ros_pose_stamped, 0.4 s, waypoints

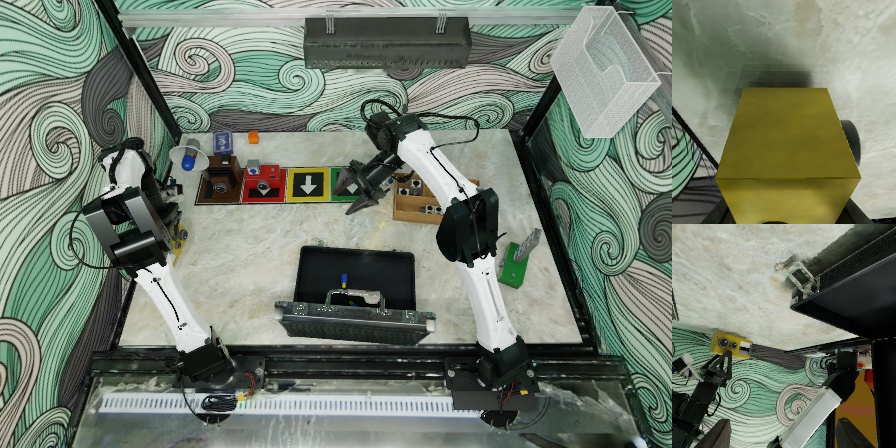R 369 25 162, -31 70 -64, -86 -49 -12, 58. L 326 496 71, -27 3 -96, -18 -98 2, 53. Camera -136 26 888, 52 2 -85, 1 -100 -2
right_pose: {position: {x: 0.3689, y: 0.0250, z: 0.1621}, orientation: {x: -0.796, y: 0.433, z: 0.334, w: 0.258}}
right_gripper: {position: 0.0577}
left_pose: {position: {x: 0.3263, y: 0.4957, z: 0.0714}, orientation: {x: -0.986, y: 0.089, z: 0.138, w: 0.004}}
left_gripper: {position: 0.0532}

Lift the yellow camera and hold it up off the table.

right_pose: {position: {x: 0.3690, y: 0.0249, z: 0.1620}, orientation: {x: -0.796, y: 0.433, z: 0.335, w: 0.258}}
right_gripper: {position: 0.0583}
left_pose: {position: {x: 0.3452, y: 0.4630, z: 0.1301}, orientation: {x: -0.999, y: -0.034, z: 0.012, w: -0.003}}
left_gripper: {position: 0.0362}
